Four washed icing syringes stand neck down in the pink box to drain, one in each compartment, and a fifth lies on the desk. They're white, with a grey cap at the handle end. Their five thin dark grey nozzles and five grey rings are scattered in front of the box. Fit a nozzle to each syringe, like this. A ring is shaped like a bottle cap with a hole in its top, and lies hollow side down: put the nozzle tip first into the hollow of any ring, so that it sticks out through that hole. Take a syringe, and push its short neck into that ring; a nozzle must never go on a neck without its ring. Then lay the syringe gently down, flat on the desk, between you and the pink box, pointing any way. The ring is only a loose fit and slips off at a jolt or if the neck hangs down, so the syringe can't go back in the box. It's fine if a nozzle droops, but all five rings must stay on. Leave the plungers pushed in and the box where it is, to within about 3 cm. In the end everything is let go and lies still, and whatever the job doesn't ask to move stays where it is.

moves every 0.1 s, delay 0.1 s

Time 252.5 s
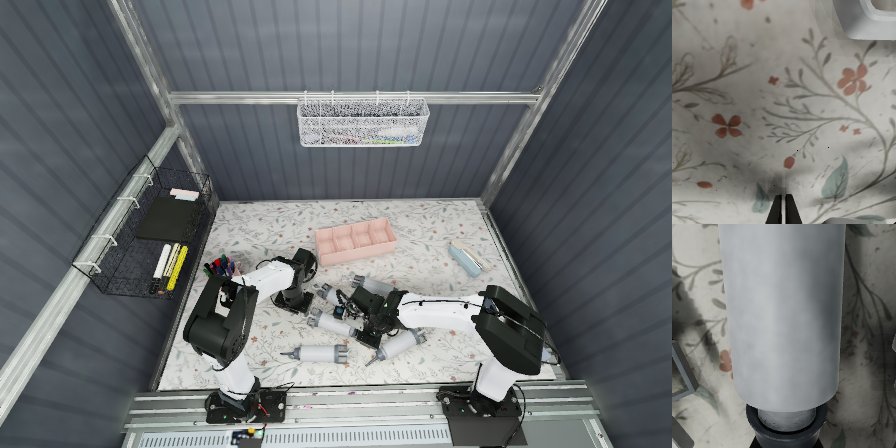C550 R517724325476597509535500594022 L468726344500600499594500465002

R494500500
R495500500
R494500501
R492498502
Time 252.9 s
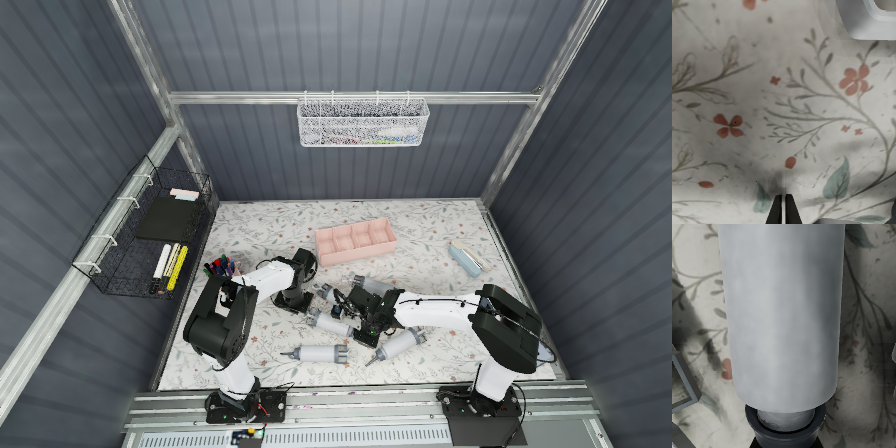C550 R516724325477597508535500594022 L468726344500600500594500465002

R492498502
R489498503
R487497504
R488497504501500503500
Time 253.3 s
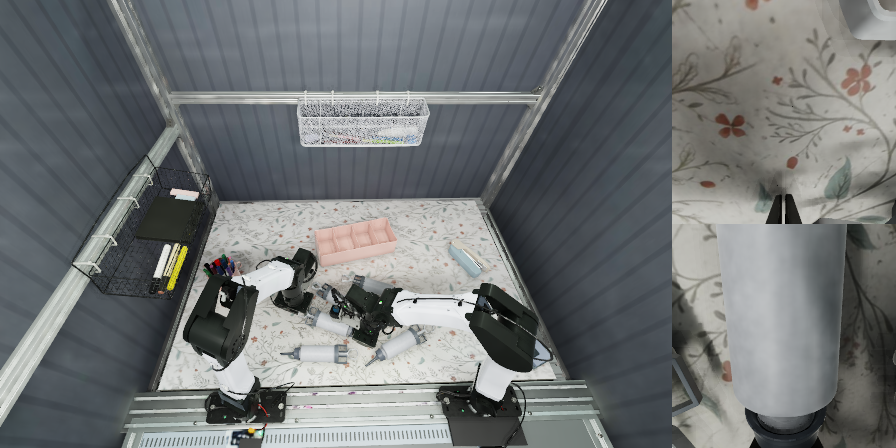C550 R516724325479597507535501594022 L468726344499600500594501465002

R486497505501500504500
R484496506502500504500
R486497505501500504500
R488498503
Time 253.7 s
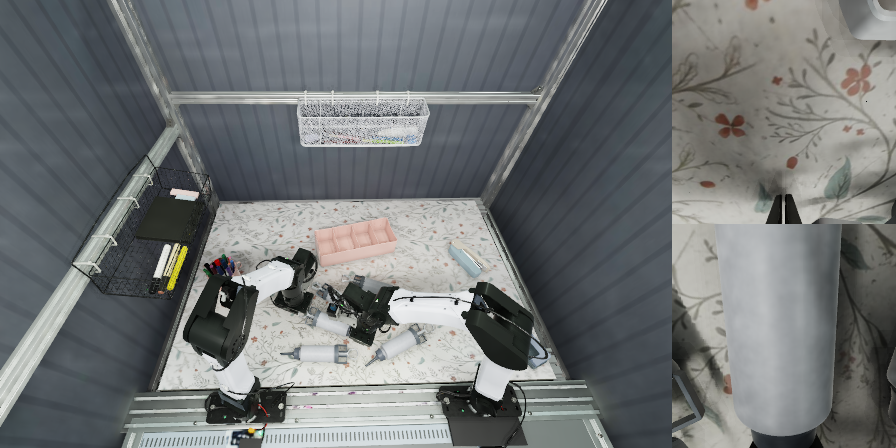C550 R514723326479597507535501594022 L468726344499600500594501465002

R485497504501499504500
R484497505502499504500
R500500500500500500500
R500500500500500500500
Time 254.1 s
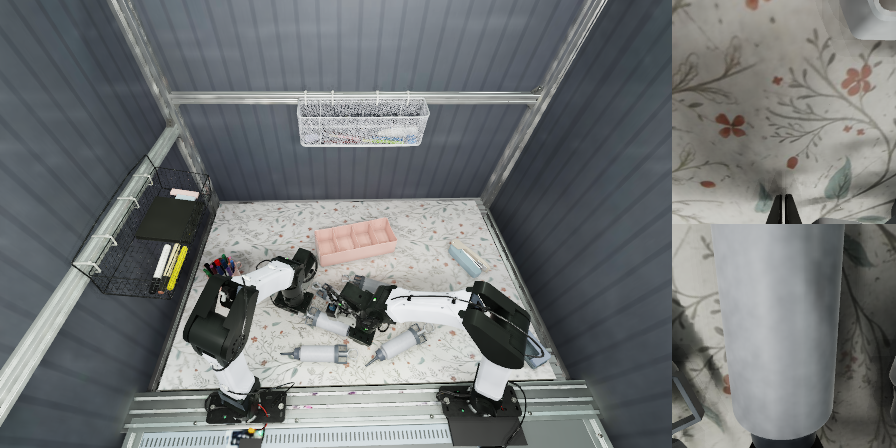C550 R514723326481598507535501594022 L468726344499600500594501465002

hold
hold
hold
hold
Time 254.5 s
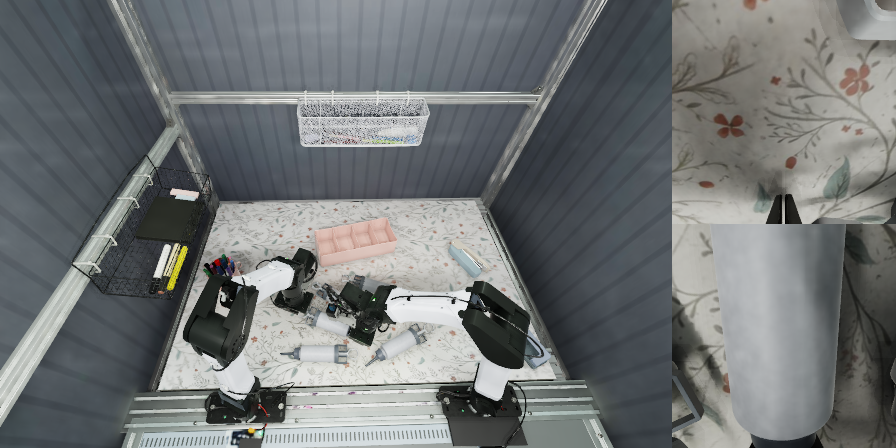C550 R514724326481598506535501594022 L468726344499600500594500465002

hold
R498500500
R498501501
R498503501
R498504501
R498505501
R498506501
R498506501
R499506501
R499505500
R501505500
R502505500 L499500501
R503504499 L498500501
R504503499 L496500502
R505503498 L494500502
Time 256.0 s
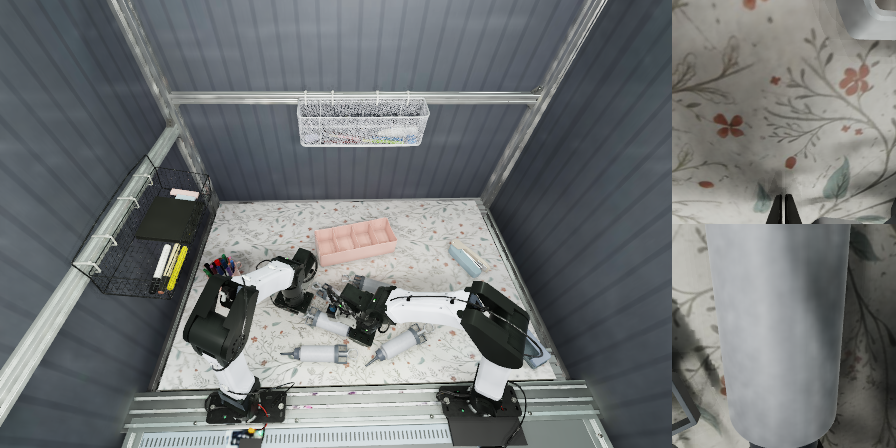C550 R514725325481598506535501594022 L468726344499600500594500465002

R507502497 L493500503
R509501497500500500509 L492500503
R511499496500500500509 L491500504
R513495495500500500505 L492496503
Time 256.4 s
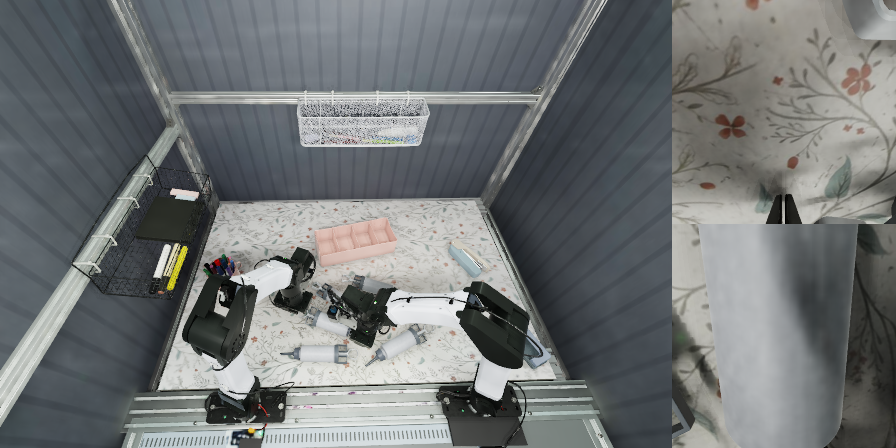C550 R515726325481598507535501594028 L467726344501600499594498465002

R516493494 L492493503
R516486495 L493485503
R516481495 L493477505
R516475495 L495468507503501501500
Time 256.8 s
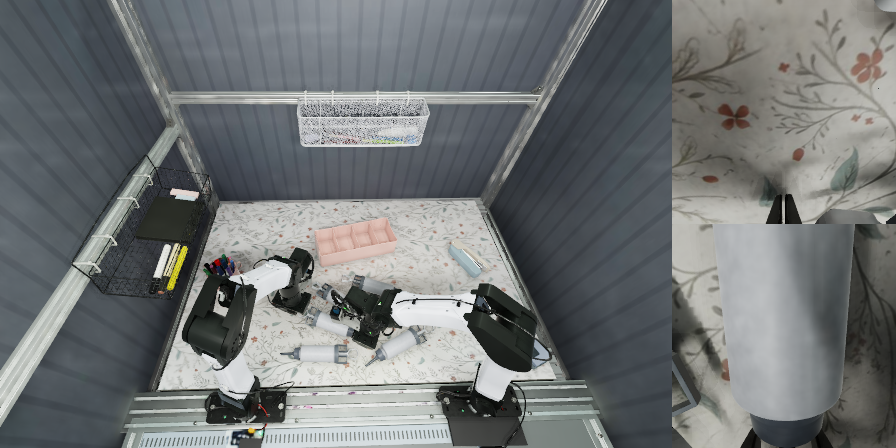C550 R517725324480598507535500594030 L466726343501600497593498464002

R518472494 L497462508504501500500
R526473497498504497476 L505464501505504500519
R532473500497507497476 L512469494506506499519
R542479504496511495489 L521477486506509499510
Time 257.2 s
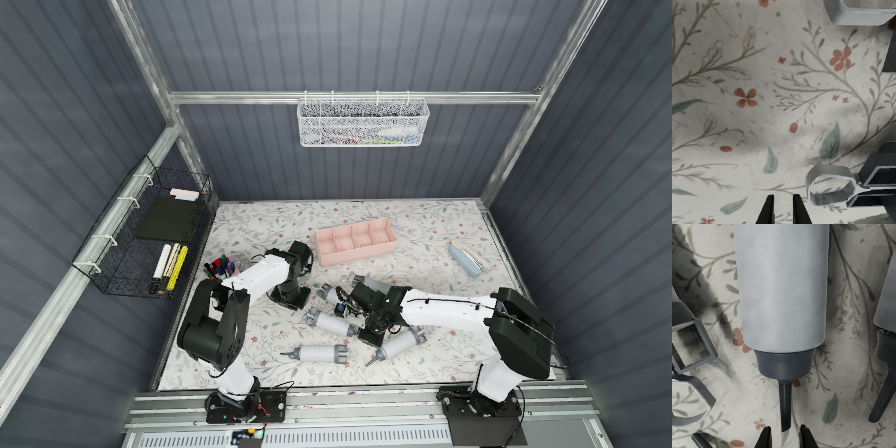C550 R520717324480598508537500593010 L467718343502600497593498463015

R549486504495515494500 L528483482506511498500
R547493501495514494500 L525489483506509498500
R550498499494515493500 L523492483505507498500
R553500498493515492500 L524492486507506498500
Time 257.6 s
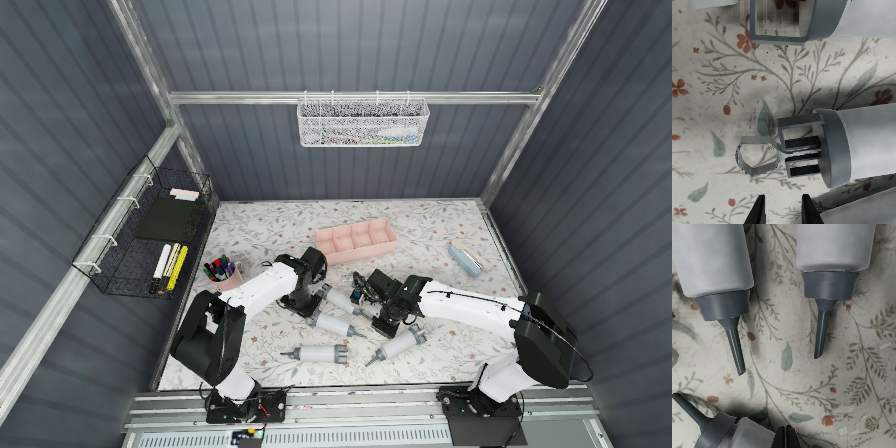C550 R531712328482598509550501587002 L476714336504600499587496450020

R554500499493516493500 L527491487508507497500
R555500499493516493500 L529491487508507497500
R554500498493516493500 L529491488508507496500
R552500497493516493500 L529492489508506496500
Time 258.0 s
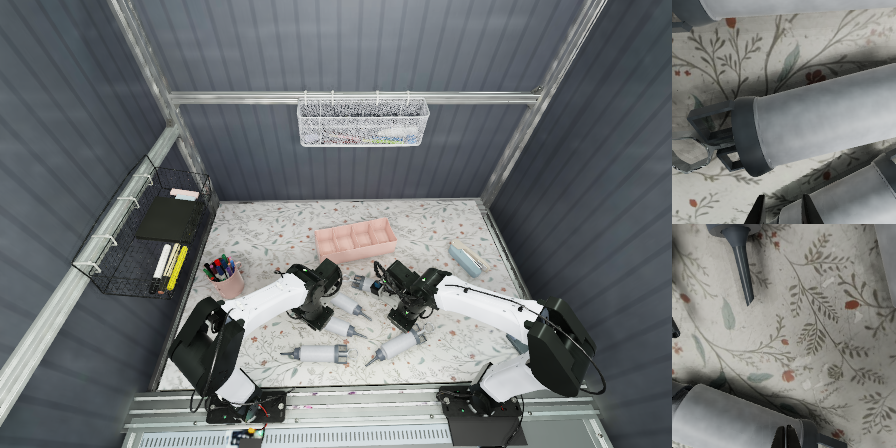C550 R545711331488599507565502576002 L485713329505600501580496441020

R552500496493516493500 L529492488509507495500
R553501495492516493500 L531491488509507495500
R550501494492514493500 L530490490509507495500
R545505493493512493500 L532490490509507494500
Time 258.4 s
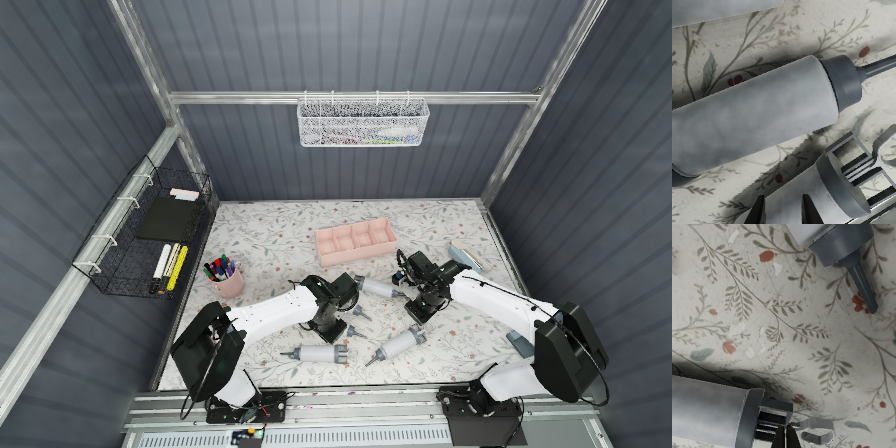C550 R558710335492600505579503562002 L495713321509600502573495431020

R540509491493509494500 L535489489510507494500
R532510490494507495500 L533489493509506494500
R524515489495504496500 L535489493510507494500
R516520489496501496500 L538488495510507494500
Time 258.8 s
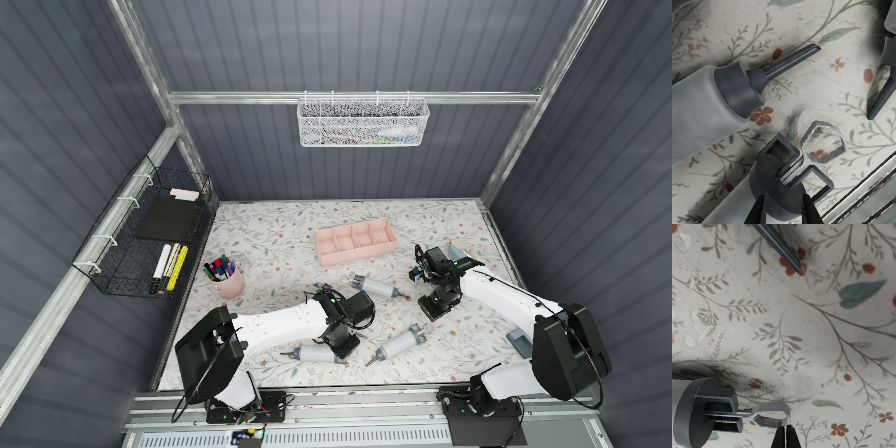C550 R568712336496600502586502551002 L503713313512599503564495424020

R512522490496500497500 L536489497510506494500
R509521492497499497500 L535491497509505494500
R508520494498499498500 L530493500509503494500
R507518493498499498500 L528494502509503494500
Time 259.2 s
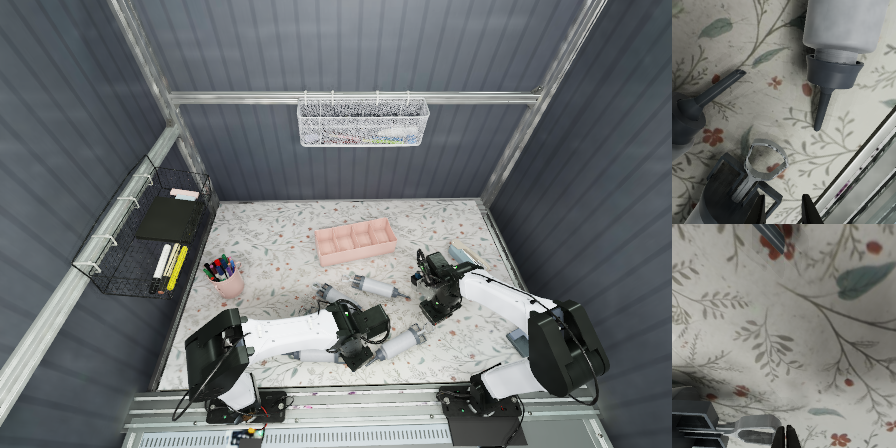C550 R570718335498600501587502549002 L512713307516599505555495417020

R506516493498499498500 L527493503509503494500
R506513493497499498500 L522491508508501494500
R506511492497499498500 L520493510508500494500
R507510491497499498500 L517495510507499495500
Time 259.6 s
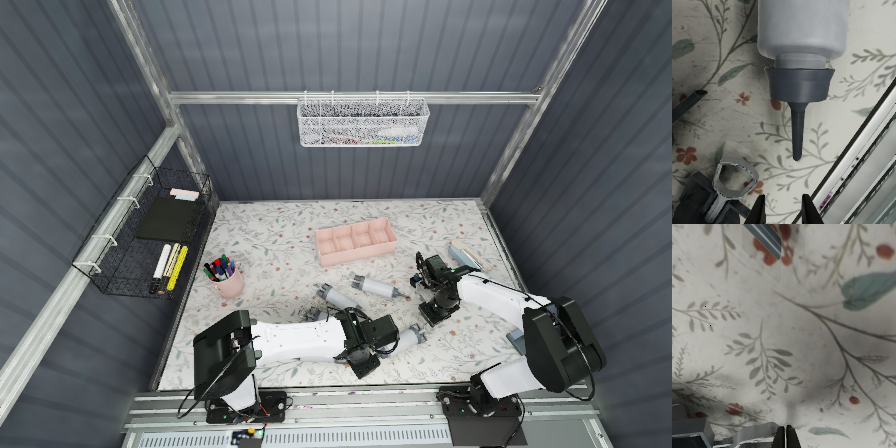C550 R570721336497600502587501549002 L517714304517598506551496414020

R507510490496499498500 L517497509507499495500
R507510489496499498500 L516498508507500496500
R507511489496499498500 L516498508507500495500
R508511488496499498500 L515499508507500496500
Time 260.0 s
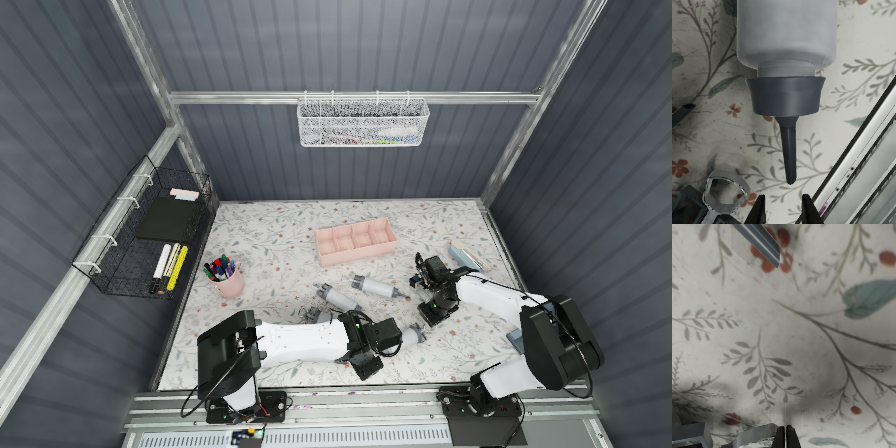C550 R570722336497600503587501549002 L519715303519598507549497413020

R508509489495499497500 L513498509506499496500
R507507489495499497500 L510497509506498497500
R507506489496499498500 L509495510506498497500
R507504490496499498500 L508494510506498497500
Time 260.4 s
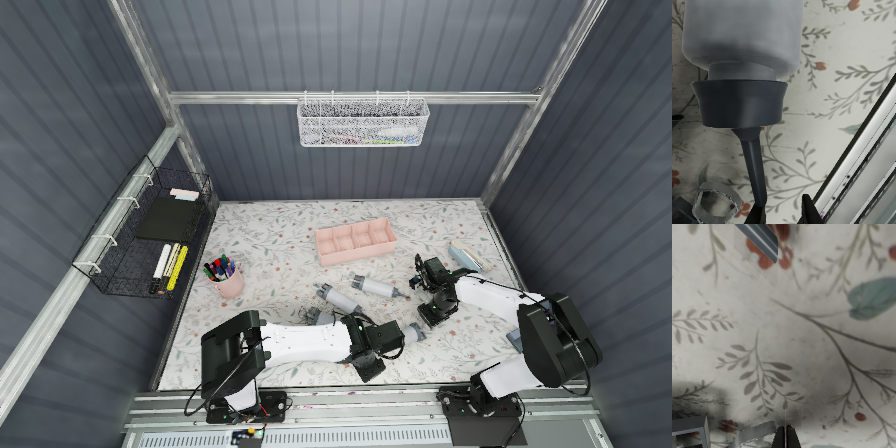C550 R570724336497600502587501549002 L521716303520598507548497412020

R507504490496499498500 L508495510506498497500
R506504490496499498500 L508494510506498497500
R505504490496499498500 L508495509505498497500
R504503490497499498500 L508495508504499496500
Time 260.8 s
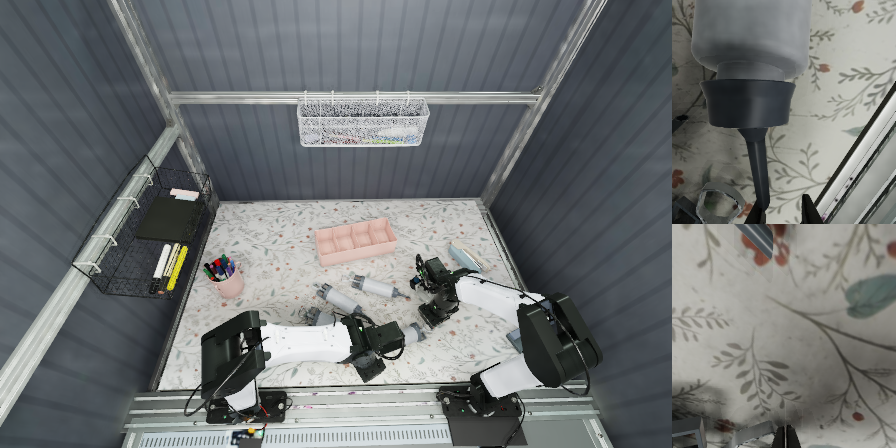C550 R571724336498600502587501550002 L521716303519598509549499413020

R504503491497500499500 L508495507503499496500
R503503491497500499500 L509495505502500496500
R502503491497500499500 L508495504502500496500
R502503492497500499500 L508495503501500496500
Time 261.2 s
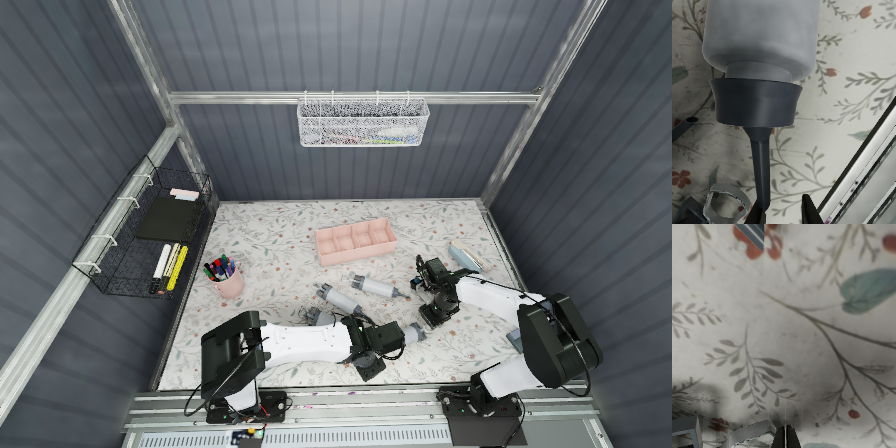C550 R572724336499600502587500550002 L521716304519597511549500413020

R501503491496500500500 L507496503501500497500
R501503491496500500500 L507496502501500497500
R500502491496500500500 L506496501
R500502491496500501500 L505497501
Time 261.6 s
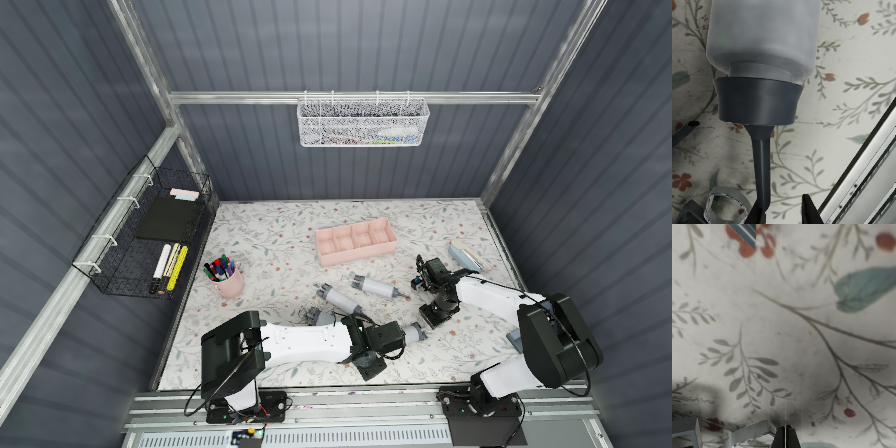C550 R573724336500600502587498550002 L521715305520597512549500413020

R499503491496500501500 L504497501
R498503491496500501500 L503498501
R498503490496499501500 L502498501
R498502490496500501500 L502499501
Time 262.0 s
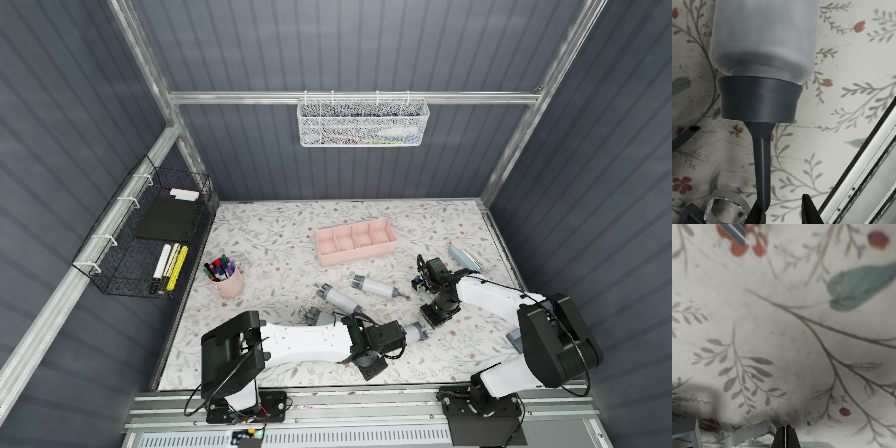C550 R573724336501600503587498550002 L522715305521597512549500413020

R498503490496500502500 L501499500
R497503490496500502500
R497503490496500502500
R497503490496499502500
R496502490496499502500
R496502490496500502500
R496502490496500502500 L498500499
R496502490496500502500 L497500499
R496503490496500502500 L496500498
R496503491496500502500 L494500498
R496502491496500502500 L492500497
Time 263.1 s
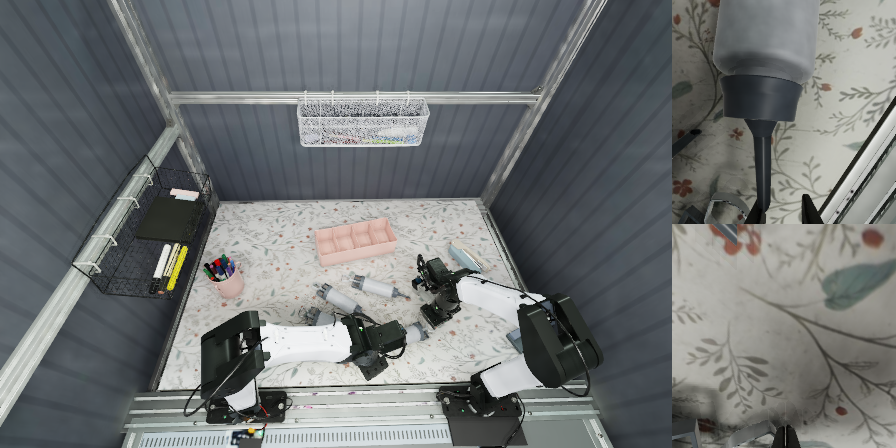C550 R574724336502600503587497550002 L523714305523597513550500413020

R496502492496500502500 L490502498
R495502494496500502500 L487504499
R495502494496500502500 L485507500499501503500
R495502495496500503500 L483509499498501504500
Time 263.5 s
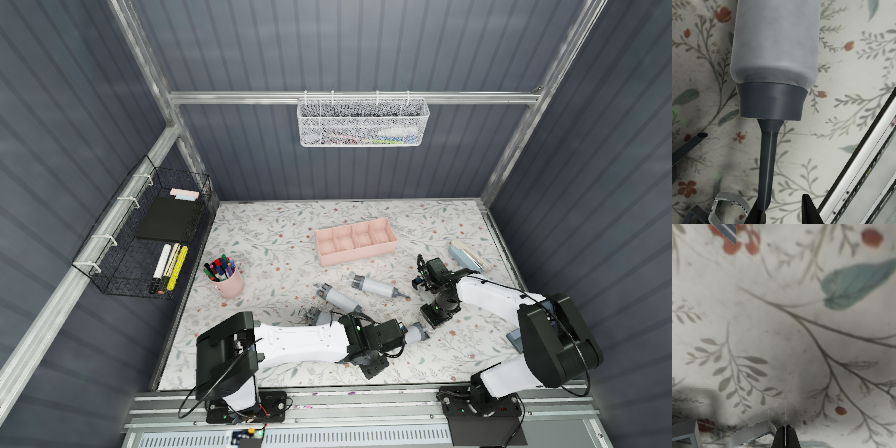C550 R574724336502600503587497550002 L524712306526595514550499413020

R495502496496500503500 L483510499498501505500
R495502496496499503500 L483510499498501506500
R494502495496499502500 L484509497497501506500
R494502495496499503500 L484509497497501506500
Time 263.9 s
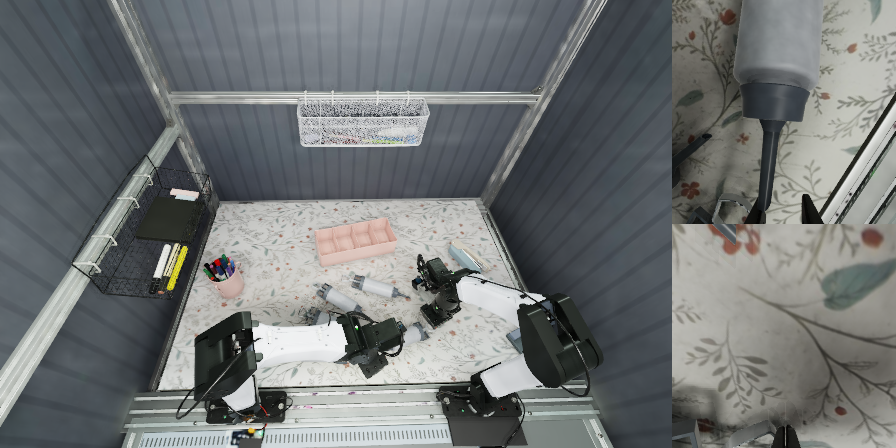C550 R574724336502600503587497550002 L524712306527595515550499413020

R494502496496500503500 L484509497497501506500
R494502496496500503500 L484509496497501506500
R494502495496499503500 L485509495497501505500
R494502495496499503500 L486508494497501505500
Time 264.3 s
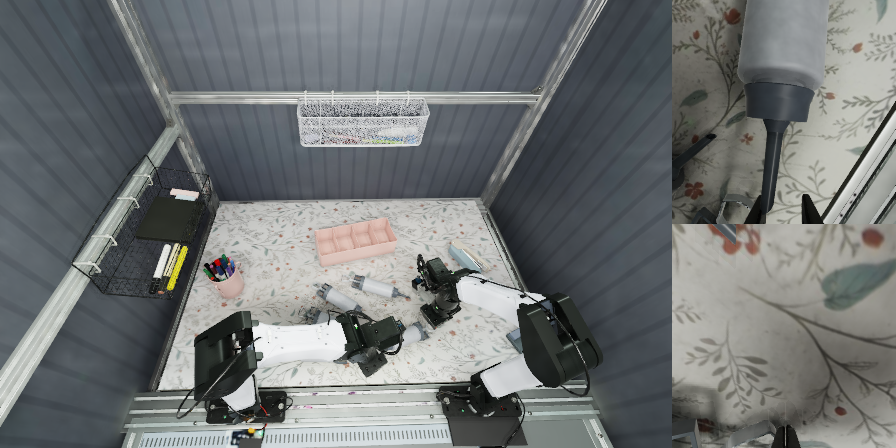C550 R574724336502600503587497550002 L523713307526595515550500413020

R494502495496500503500 L488506493497501505500
R494502495496500503500 L491503495498501504500
R494502495496500503500 L492502496498501503500
R494502495496500503500 L494502497
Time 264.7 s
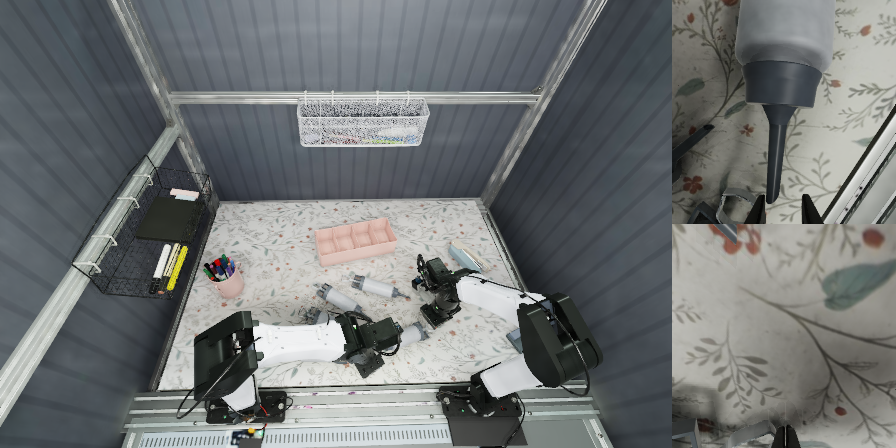C550 R574724336502600503587497550002 L521714306524596513549500413020

R494502495496500503500 L496501498
R494502495496500503500 L498501499
R494502495496500503500
R494502495496500503500
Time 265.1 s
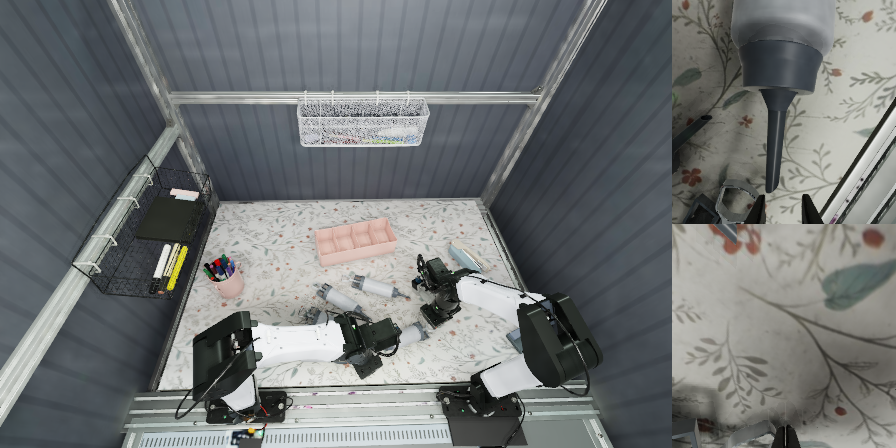C550 R574724336502600503587497550002 L520714306522597512549500413020

R494502495496500503500
R494502495496500503500
R494502495496500503500 L499500500
R494501495496500503500 L498499499
R493501495496500503500 L496498498
R493500495496500503500 L496497498
R494499495496500503500 L496496498
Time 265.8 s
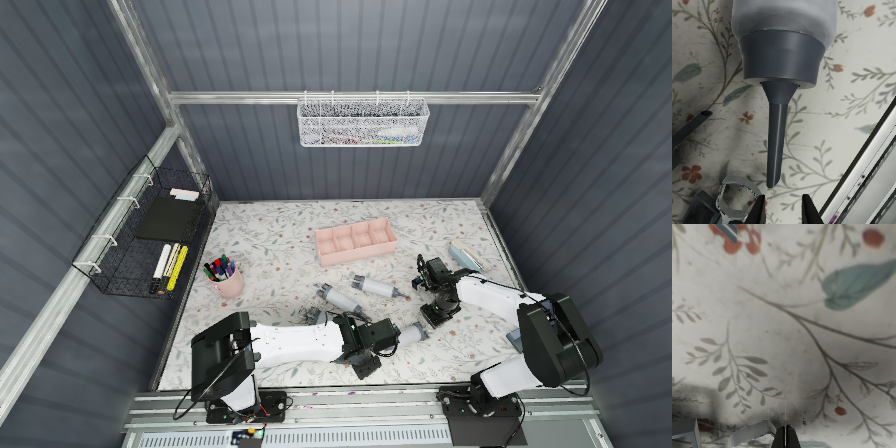C550 R574724336502600503587497550002 L519714305522597512549500413020

R494499495496500503500 L498498498
R494498495496500503500 L499499498
R494498495496500503500
R494497495496500503500
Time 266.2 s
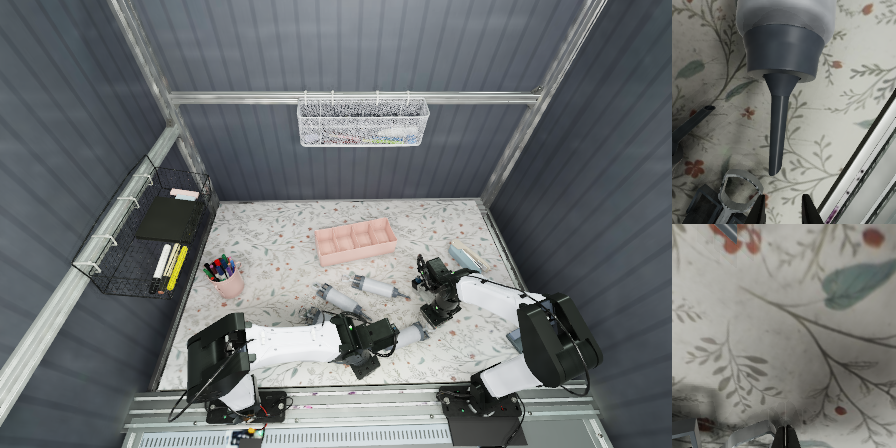C550 R574724336502600502587497550002 L518714305523597512549500413020

R493496496496500503500
R493496496497500503500
R494495498497500503500
R493495500498500503500
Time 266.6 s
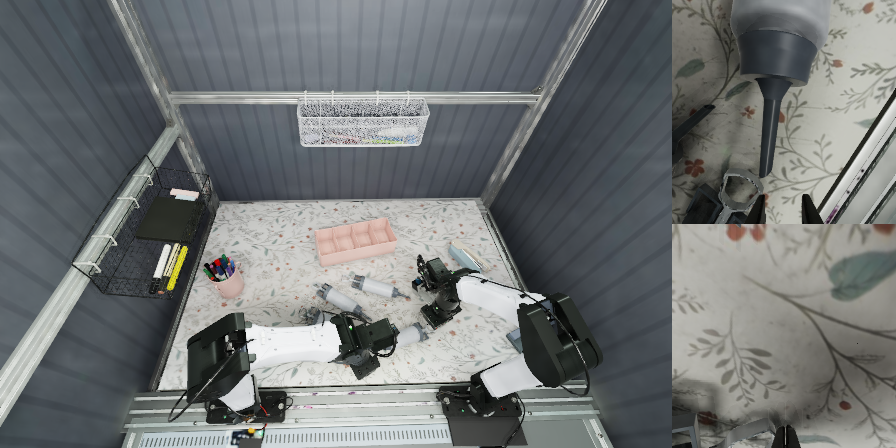C550 R574724335502600500587498550002 L518714305523597512549500413020

R493494501
R493493502
R493493503
R492492505
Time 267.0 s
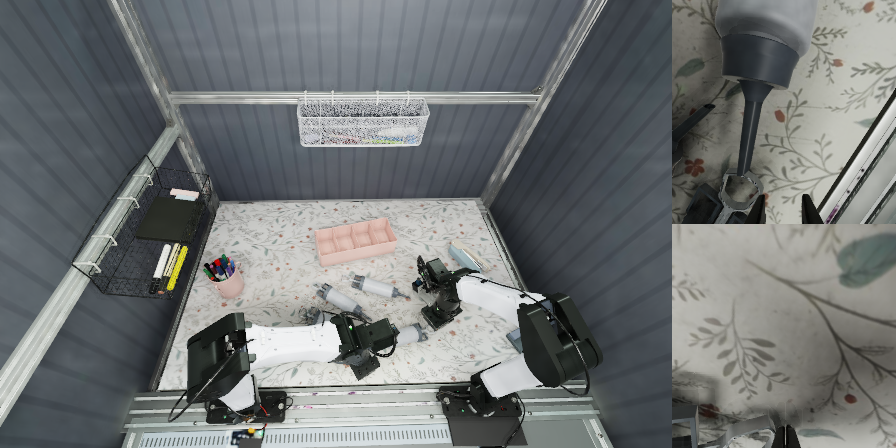C550 R574724334502600498587499550002 L518714305522597512549500413020

R492492506501500503500
R492491507502500503500
R491491507502500503500
R491490508502500503500
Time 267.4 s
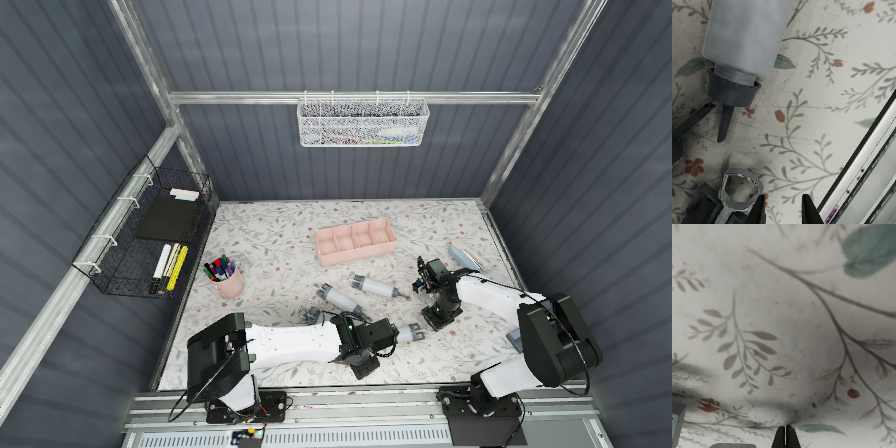C550 R574724333503600497587499550002 L518714305522597512549500413020

R491489509503500503500
R490489509503500504500
R490489509503500504500
R490489509503500504500
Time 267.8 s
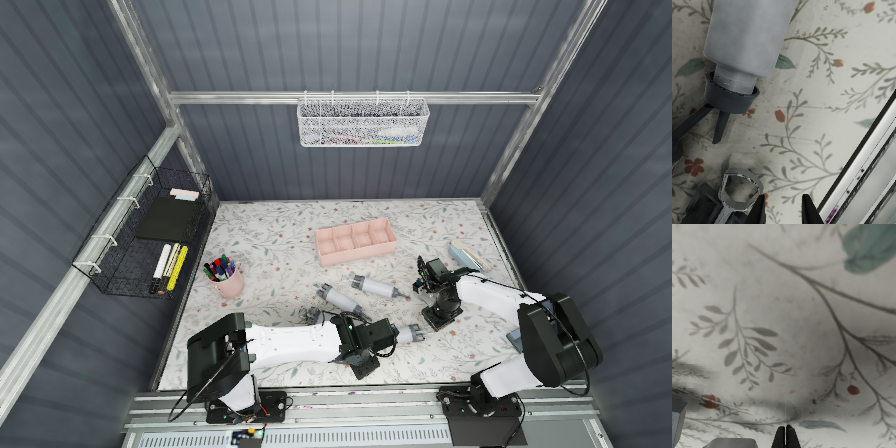C550 R574724332503600496587500550002 L518714305522597512549500413020

R490488510504500504500
R490488510504500503500
R490488510504500503500
R490487510504500504500
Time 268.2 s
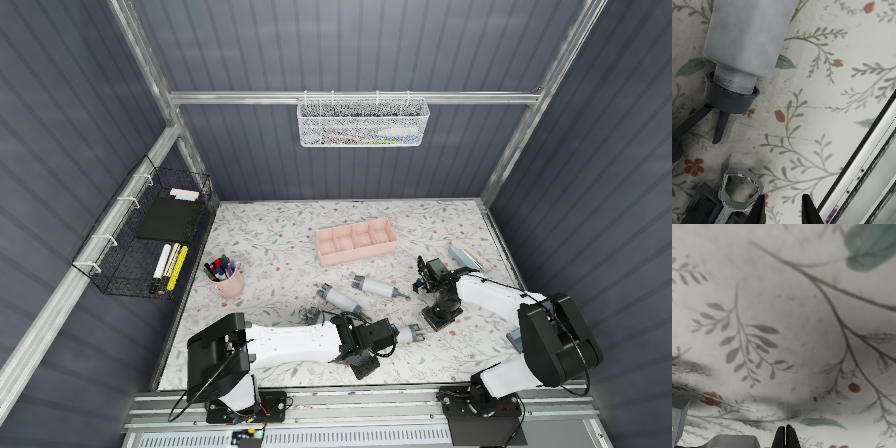C550 R574723332503600495586500550002 L518714305522597512549500413020

R491487510504501504500
R491487510504501504500
R490486510504501504500
R490486510504501504500
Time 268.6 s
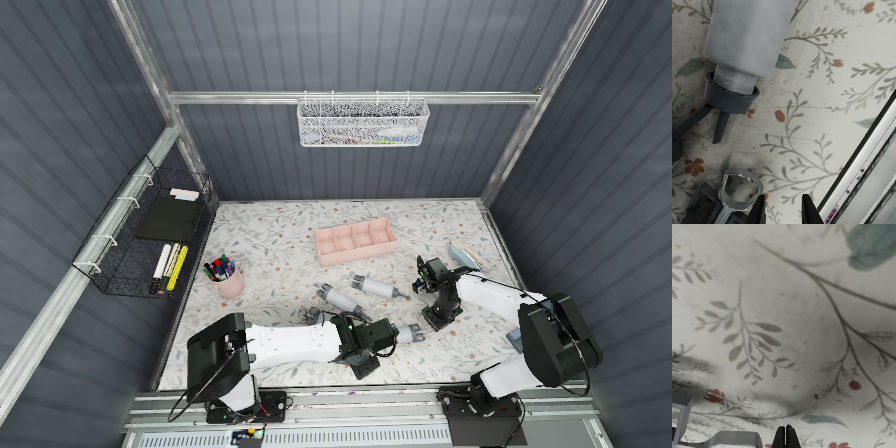C550 R574723332503600495586500551002 L518714305522597512549500413020

R490485510504501504500
R490484510505501504500
R491482510505501504500
R490481510505501504500
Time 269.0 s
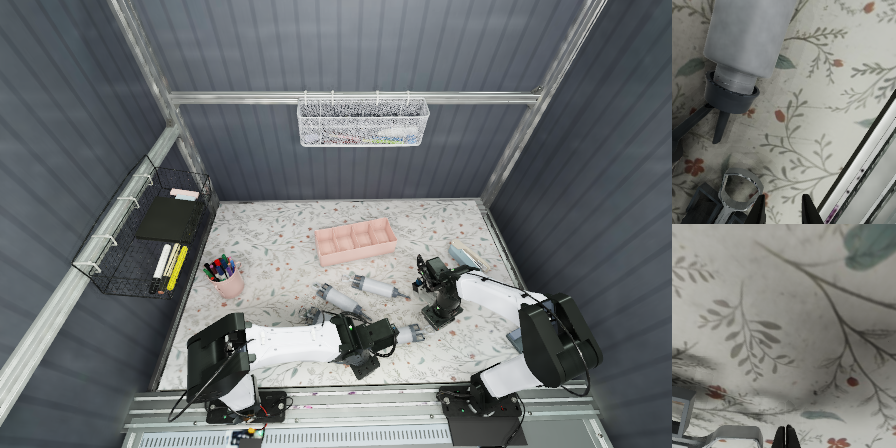C550 R574722332503600495586500551002 L518714305522597512549500413020

R490480510504501504500
R491481509504501504500
R491484508504501504500
R491486508504501504500
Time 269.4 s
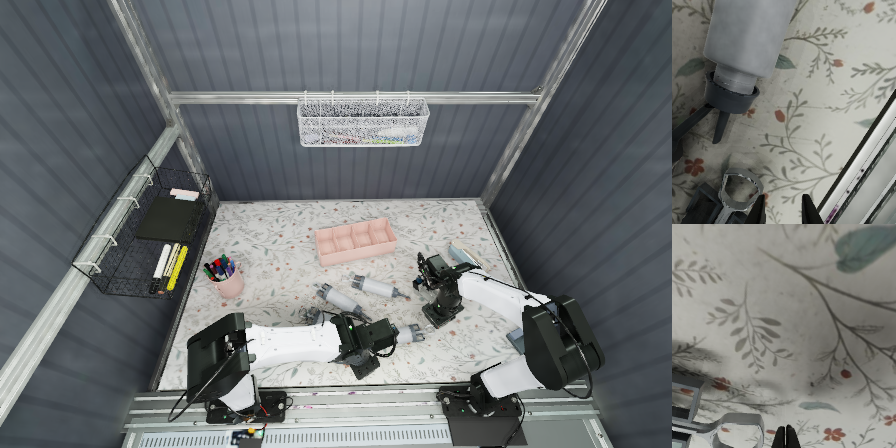C550 R574720333503600495586500551002 L518714305522597512549500413020

R491487508504501504500
R491488509504501504500
R490488510505501504500
R490488510505501504500
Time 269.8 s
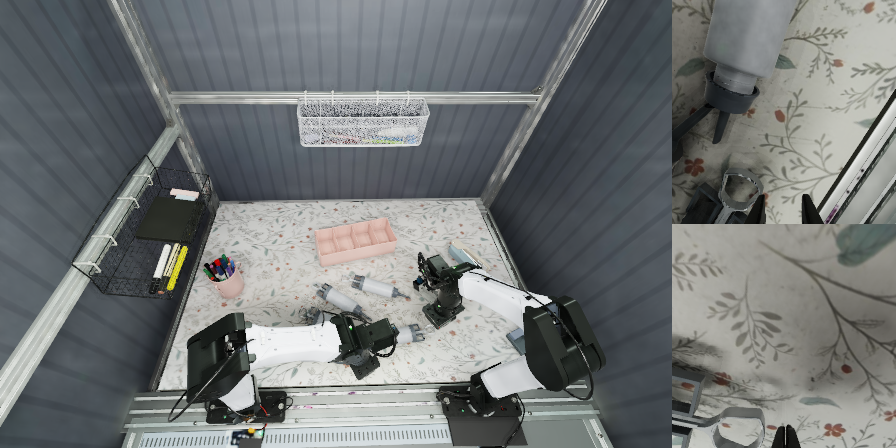C550 R574719332503600495586500550002 L518714305522597512549500413020

R492490509504500503500
R495494505503500502500
R498498501
hold
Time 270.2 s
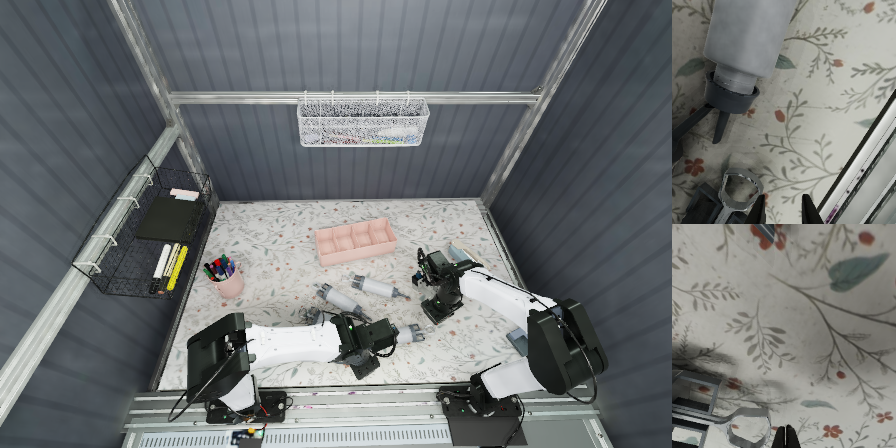C550 R572716335500600499586500550002 L518714305522597512549500413020

hold
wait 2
R501501498499502500500 L500500502500502501500
R502501497499504500500 L499500504500504501500
R505501494499510500500 L499500507500510502500
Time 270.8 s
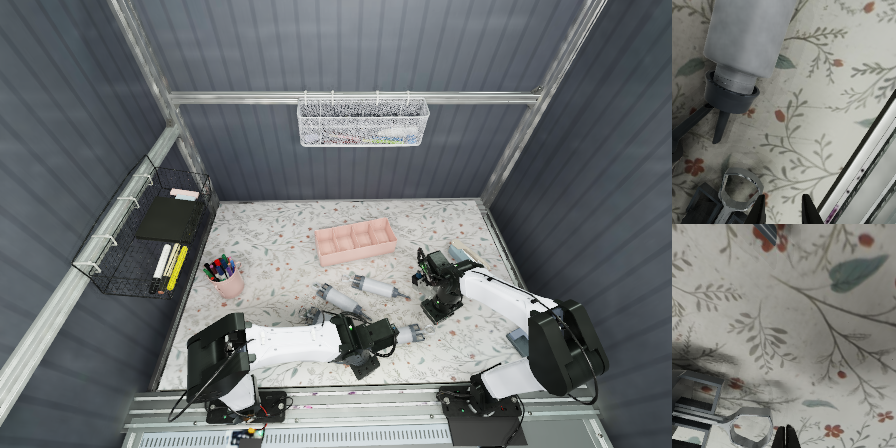C550 R572716335500600499587501550002 L518714305522597512549500413020

R508501492499515500500 L500500511500515503500
R511501488499520500500 L500500516500521505500
R513502486498522500500 L503500518500525506500
R512503488498520499500 L503502519500529507500
